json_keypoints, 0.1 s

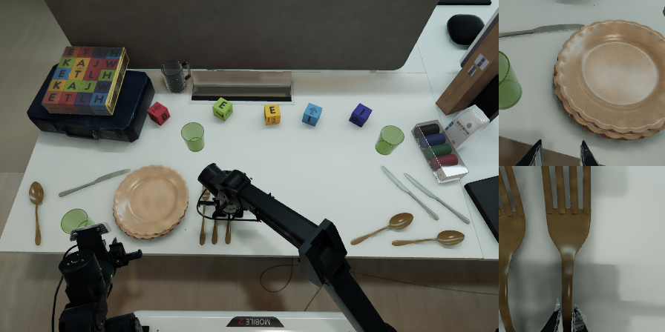R 346 83 21, 14 9 -99, 1 -100 -9, 6. L 206 356 154, 76 21 -61, 26 -96 0, 24. Camera -2 4 958, 47 2 -88, 3 -100 -1
{"right": {"points": [329.1, 71.7, 139.2, 346.3, 95.6, 22.1, 346.5, 69.8, 19.8]}, "left": {"points": [114.1, 331.1, 227.0, 211.6, 335.1, 153.9, 200.1, 377.4, 154.0]}}

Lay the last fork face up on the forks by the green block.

{"right": {"points": [329.0, 71.7, 139.1, 346.1, 104.9, 23.0, 346.6, 60.7, 18.9]}, "left": {"points": [122.7, 337.3, 227.5, 218.0, 337.9, 150.7, 206.7, 385.0, 152.4]}}
